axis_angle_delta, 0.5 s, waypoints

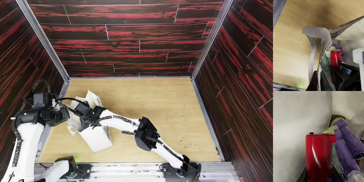R 243 236 135, 28 45 -85, 50 -82 -27, 35. L 233 324 234, 48 -3 -88, 36 -90 23, 4. Camera -119 -59 886, 63 0 -78, -1 -100 -1

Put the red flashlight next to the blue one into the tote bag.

right position: 0.9 0.2 -1.0; rotation: -0.11 -0.75 0.65 0.7; gripper: 0.0
left position: 0.0 0.0 0.0; rotation: 0.68 -0.01 0.73 0.6; gripper: 0.0
